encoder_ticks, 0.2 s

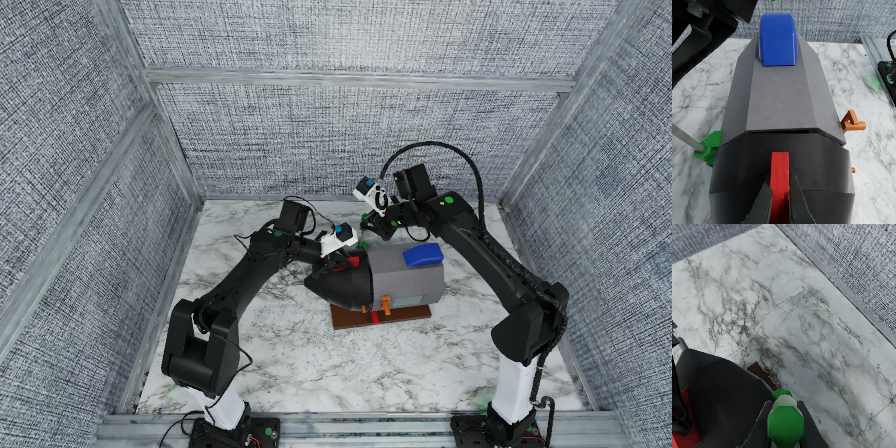R joints 29 113 116 -50 -19 -19, 433 -4 259, 40 58 -71, 82 -57 0, 18. L joints -18 98 79 -36 53 48, 342 42 215, 6 -87 -49, -100 -8 0, 11. Camera -92 98 900, 63 -3 -78, -1 -100 3
2374,3336,3367,1476,1836,1827,18,1838,3165,2946,1643,2651,2600,11

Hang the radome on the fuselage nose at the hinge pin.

2374,3343,3341,1496,1837,1828,4,1838,3165,2946,1643,2651,2600,0
